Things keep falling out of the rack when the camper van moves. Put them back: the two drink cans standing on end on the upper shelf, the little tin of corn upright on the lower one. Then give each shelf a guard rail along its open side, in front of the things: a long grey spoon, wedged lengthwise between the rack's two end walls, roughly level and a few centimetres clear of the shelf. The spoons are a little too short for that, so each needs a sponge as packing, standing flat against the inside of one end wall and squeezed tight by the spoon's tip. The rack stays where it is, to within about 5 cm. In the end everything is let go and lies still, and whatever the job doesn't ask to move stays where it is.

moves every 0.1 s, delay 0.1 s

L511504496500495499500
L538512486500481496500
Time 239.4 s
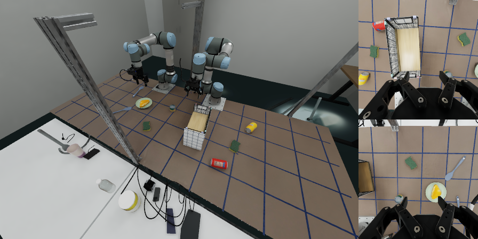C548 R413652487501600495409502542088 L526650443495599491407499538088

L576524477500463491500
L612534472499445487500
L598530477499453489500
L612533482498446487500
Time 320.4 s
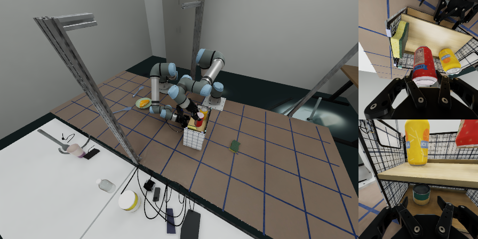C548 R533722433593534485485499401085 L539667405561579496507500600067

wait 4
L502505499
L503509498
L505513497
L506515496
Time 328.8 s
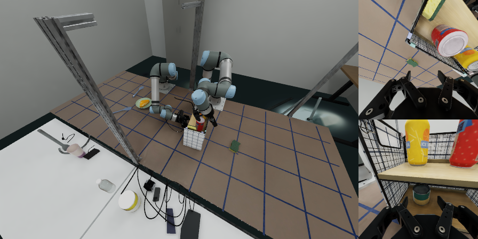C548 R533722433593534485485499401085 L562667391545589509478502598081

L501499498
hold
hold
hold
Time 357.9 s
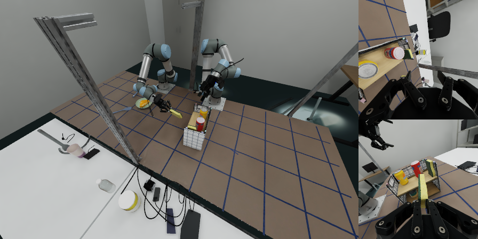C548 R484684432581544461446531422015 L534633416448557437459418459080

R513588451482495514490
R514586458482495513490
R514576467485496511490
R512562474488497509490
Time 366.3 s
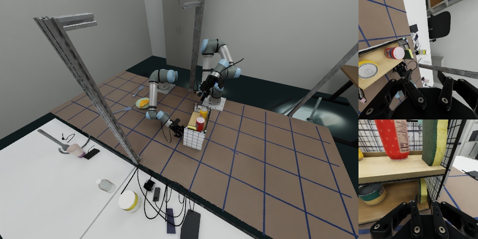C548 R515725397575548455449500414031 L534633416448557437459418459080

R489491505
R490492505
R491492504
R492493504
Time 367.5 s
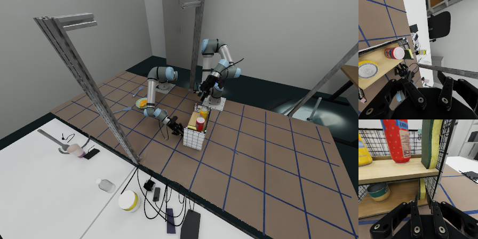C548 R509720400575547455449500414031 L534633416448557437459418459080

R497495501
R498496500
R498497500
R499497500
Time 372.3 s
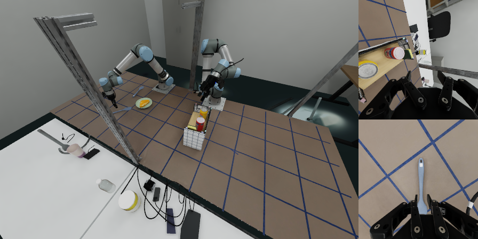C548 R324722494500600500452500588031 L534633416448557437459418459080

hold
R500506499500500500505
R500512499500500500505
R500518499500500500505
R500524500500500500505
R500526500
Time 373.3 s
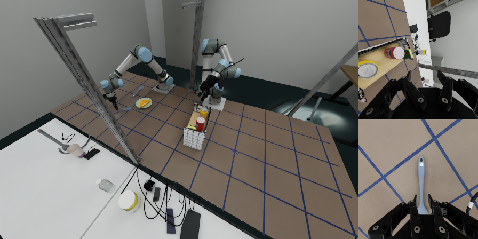C548 R323730493500600500452500588036 L534633416448557437459418459080

R500522501
R500521501
R500519501
R500518500
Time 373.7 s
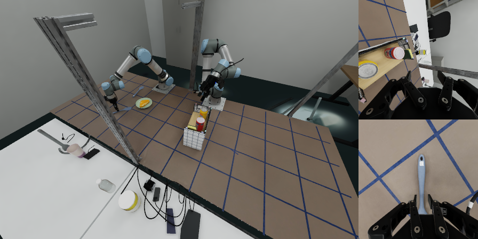C548 R323734493500600500452500588036 L534633416448557437459418459080

R500517500
R500514500
R500511500
R500508500
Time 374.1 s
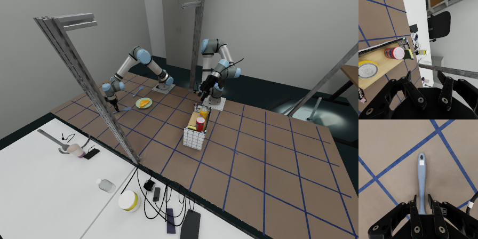C548 R323737493500600500452500588036 L534633416448557437459418459080

R500506500500500499464
R501504500500500499464
R501503500500500499464
hold
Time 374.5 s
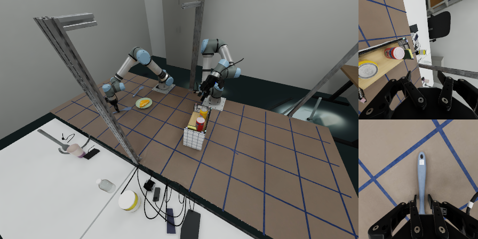C548 R323739494500600500452500588029 L534633416448557437459418459080

R500501500500499500479
R500500500500499500485
R500500500500500500485
R500500500500500500485
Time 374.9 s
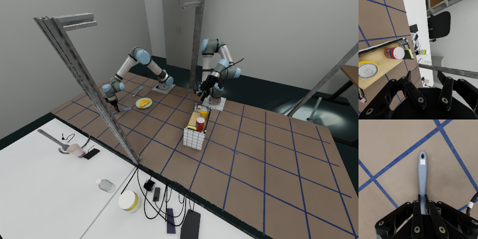C548 R323739494500600500452500588016 L534633416448557437459418459080

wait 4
R500494500
R500488500
R500482500
R500476500
R499472500
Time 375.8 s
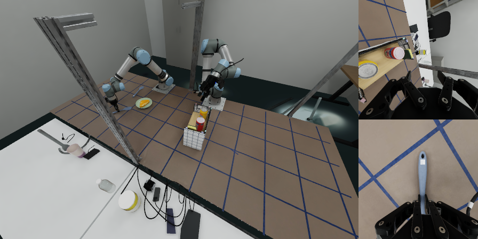C548 R323738494501600500452500588016 L534633416448557437459418459080

R499477500
R499483500
R499489500
R499493499
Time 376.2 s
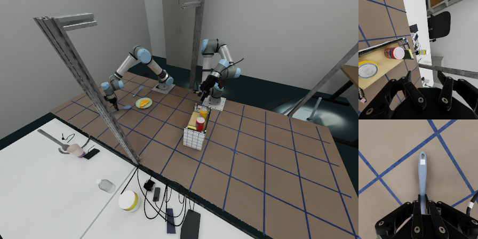C548 R323733494501600500452500588016 L534633416448557437459418459080

R499495499
R499497499
hold
hold
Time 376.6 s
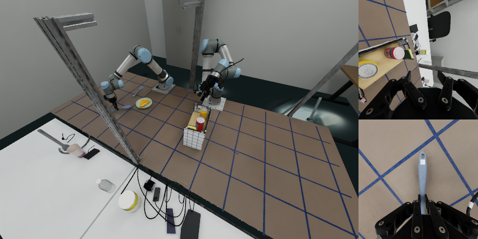C548 R323731494500600500452500588016 L534633416448557437459418459080

hold
R501502500
R501502500
R501502500
R501502500
R501502500
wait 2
R502501500500499500490
R505498497499496499490
R511495494498492498490
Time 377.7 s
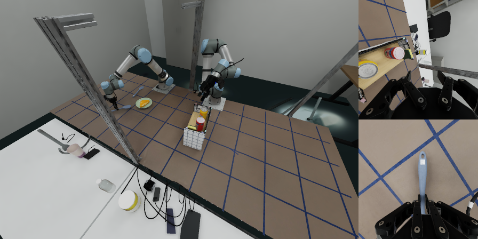C548 R323732493500600500452500588016 L534633416448557437459418459080

R519491489497486497490
R527486484496481496490
R536481479495475495490
R544477476493470495490
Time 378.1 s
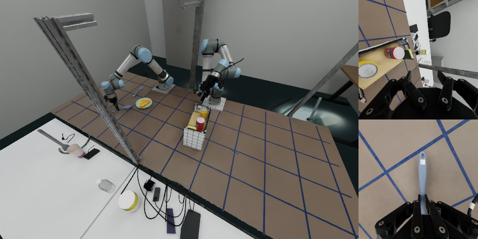C548 R327731491503600498444503582016 L534633416448557437459418459080

R552473473492465494490
R559470471490460494490
R565467470489457493490
R571464469487453493490
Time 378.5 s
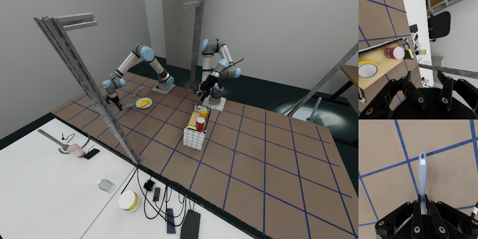C548 R339725485509599494423511563016 L534633416448557437459418459080

R575461469485451493490
R579459470484449493490
R582457472482449494490
R585455474481448494490
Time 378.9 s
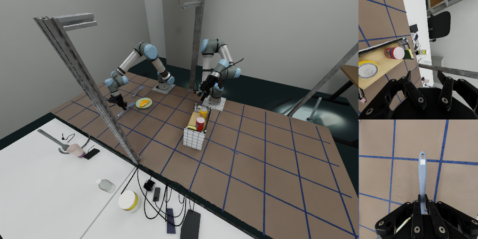C548 R357717477519597488406521526016 L534633416448557437459418459080

R586454477479448495490
R586454480478449495490
R585454482477450495490
R583454485477452496490
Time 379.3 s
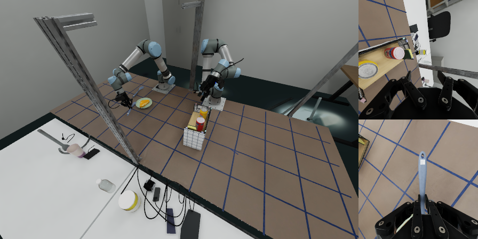C548 R377707471530594483406527481016 L534633416448557437459418459080

R581455488476454496490
R577456491477457496490
R572459493477460497490
R566461495478464497490
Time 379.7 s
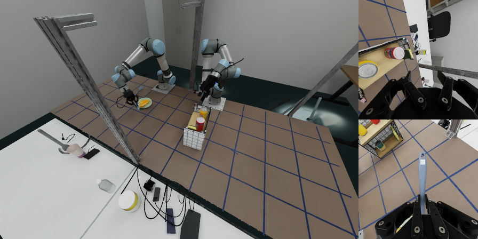C548 R396696468541589479422522442016 L534633416448557437459418459080

R560465497480468498490
R552468498482472498490
R544473499484477498490
R535478500487482498490
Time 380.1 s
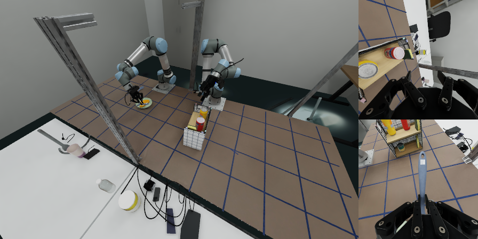C548 R411688467549584477442512420016 L534633416448557437459418459080

R525483501491487499490
R516488501494492499490
R509492501496495500490
R505495500498498500490
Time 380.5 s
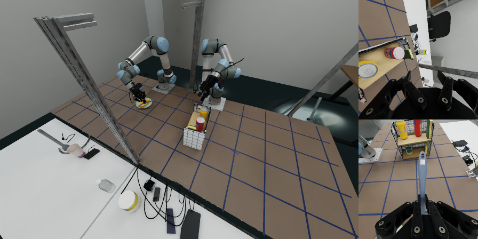C548 R418684467553581476452505412016 L534633416448557437459418459080

R503496500
R502497500
R501497500
R500498500
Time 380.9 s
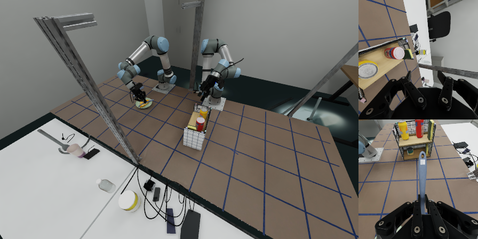C548 R419684467554581476454504412016 L534633416448557437459418459080

hold
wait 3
R501501499499499500490
R505503495497496500490
R512506490494492499490
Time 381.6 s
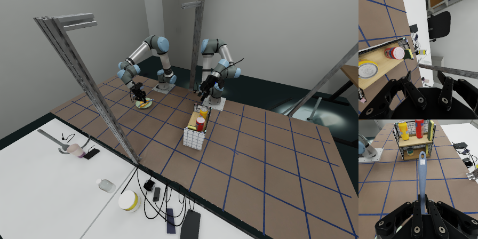C548 R419683467553581475454504411016 L534633416448557437459418459080

R521511483491487499490
R530517476487481498490
R539521469482476498490
R548525464478471498490
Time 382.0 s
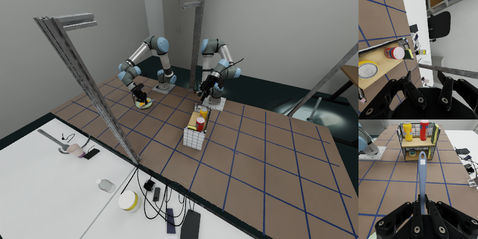C548 R424686463557578475464496407016 L534633416448557437459418459080

R558529460474468497490
R567532458470465497490
R575535458467463496490
R582538459464461496490
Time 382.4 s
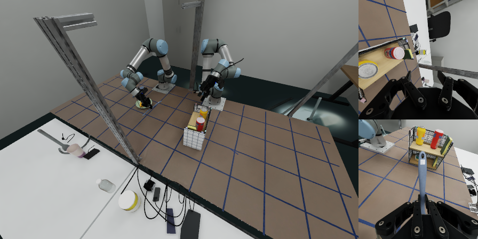C548 R436692454564572475487478403016 L534633416448557437459418459080

R587540462461460495490
R592541466459460495490
R596542470458461494490
R598542476457463493490
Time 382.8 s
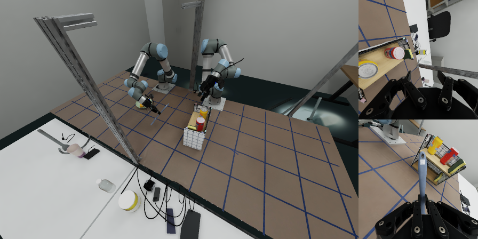C548 R456701445575562477516449415016 L534633416448557437459418459080

R599542481457464492490
R597541487458466492490
R595539492459469492490
R590538497461472492490
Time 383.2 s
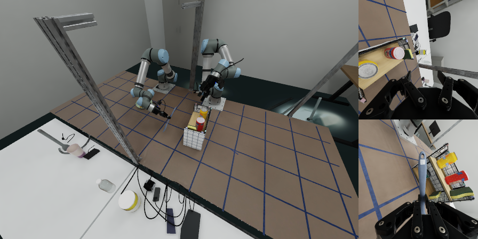C548 R480710440585550482534423446016 L534633416448557437459418459080

R584535502463475491490
R576532505466478492490
R568529507469481492490
R557525508474484493490
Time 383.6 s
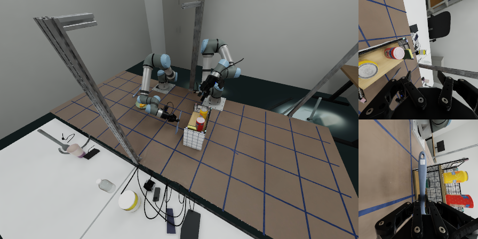C548 R500718439591538487536409481016 L534633416448557437459418459080

R546520507479488494490
R533515506485491496490
R521510504491494497490
R512507502495497498490
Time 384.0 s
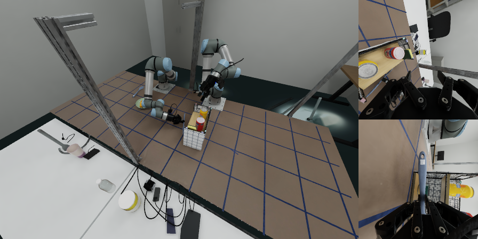C548 R512723441594532491532405502016 L534633416448557437459418459080

R507504501497498499490
R504503501
R502503501
R501502500
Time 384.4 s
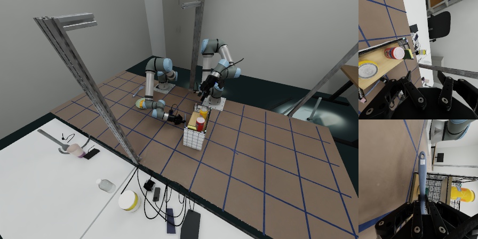C548 R514724441595530492531405506016 L534633416448557437459418459080

R501502500
hold
hold
hold
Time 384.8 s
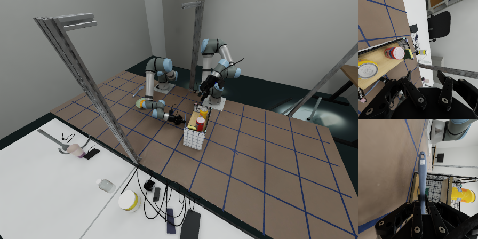C548 R514724441595530492531405507016 L534633416448557437459418459080

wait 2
R505500498
R511500495
R516499493
R519499492
R521499491
R522499491
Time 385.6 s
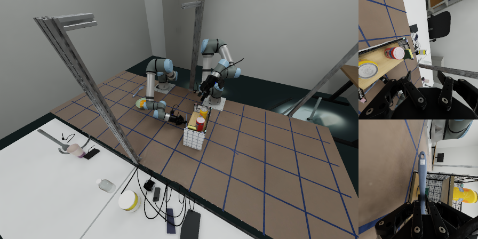C548 R518724440595530492531405507016 L534633416448557437459418459080

R523500490501501500490
R523500490
R519500492
R516500493
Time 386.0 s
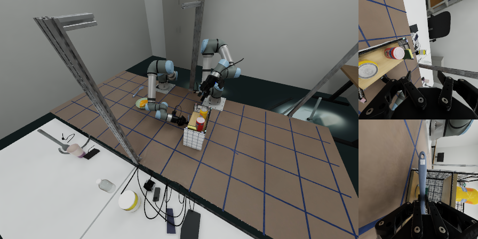C548 R523724438595530492531405506016 L534633416448557437459418459080

R513499495
R508499490
R504499486
R501500481
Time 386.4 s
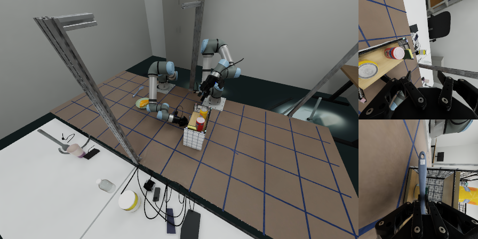C548 R526724436595530491531405505016 L534633416448557437459418459080

R499500479500501500490
R499500479
R498500480
R498500482
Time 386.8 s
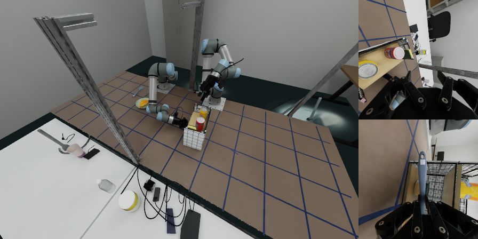C548 R526724431595530491531405506016 L534633416448557437459418459080

R498500483
R498500485
R499500487500502500490
R499501488
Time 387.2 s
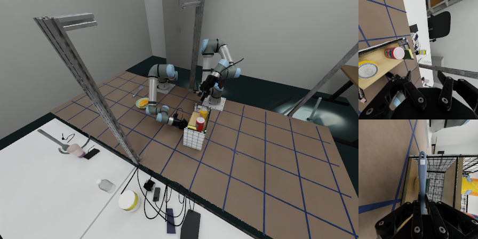C548 R526724427595530491531405505016 L534633416448557437459418459080

R500501490500503500490
R501500491500503500490
R503500493500504500490
R505500495500505500490
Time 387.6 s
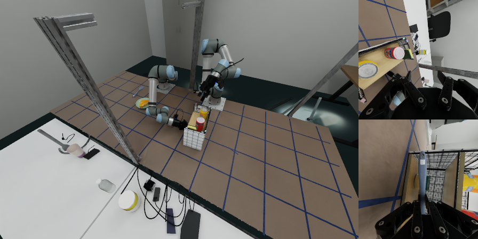C548 R526724425595530489531405504016 L534633416448557437459418459080

R505499496499505500490
R505500497499505500490
R505500498500505500490
R505500498500505500490
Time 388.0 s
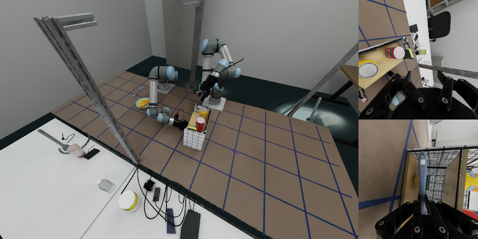C548 R527724424594530485531405503016 L534633416448557437459418459080

R504500498500504500490
R504500498500504500490
R503500498500503500490
R503501498500503501490
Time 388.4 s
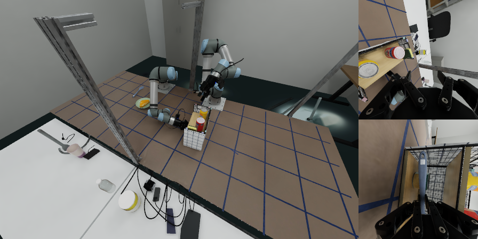C548 R529724423594530482531405502016 L534633416448557437459418459080

R503501499500503501490
R503501499500503501490
R503501499500503500490
R503501498500504500490
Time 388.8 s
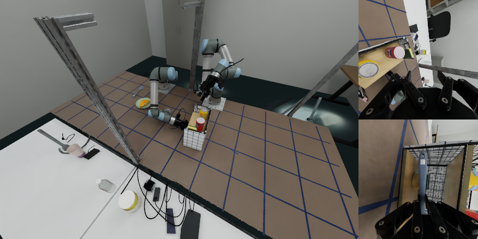C548 R529724423593531479532405502016 L534633416448557437459418459080

R502501499
R502500498500504500490
R502500498500504500490
R502500498500504500490
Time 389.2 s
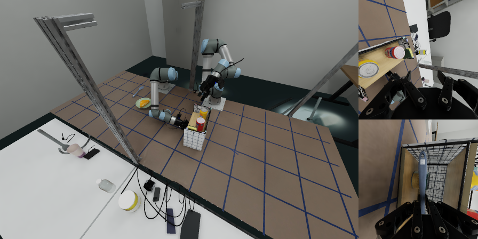C548 R530724422592530477531405501016 L534633416448557437459418459080

R501501498500504500490
R501501499
hold
hold
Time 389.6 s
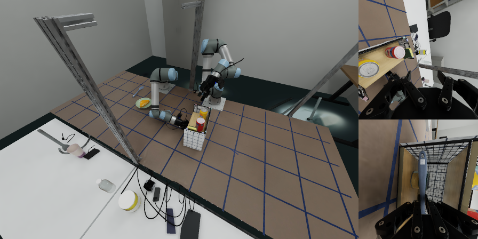C548 R531724422592530474531405500016 L534633416448557437459418459080

hold
hold
hold
hold
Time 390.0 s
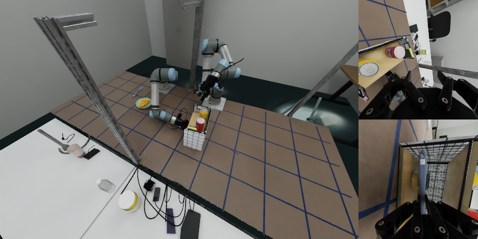C548 R531724422591530473531405500016 L534633416448557437459418459080

hold
R500501500500499500515
R500500500500499500515
R500500500500500500515
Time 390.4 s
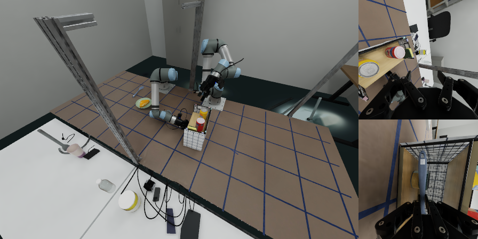C548 R531724422591530473531405500016 L534633416448557437459418459080

R500500500500500500515
R500499500500500500508
hold
hold
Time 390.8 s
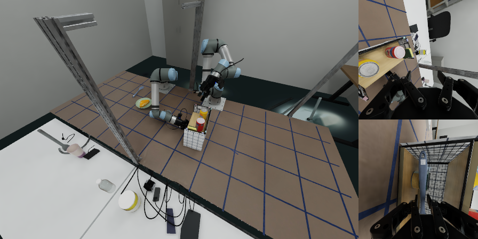C548 R531725422591530473531405500030 L534633416448557437459418459080

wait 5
R494497501
R489496503
R485495504
R482495504
R482495505
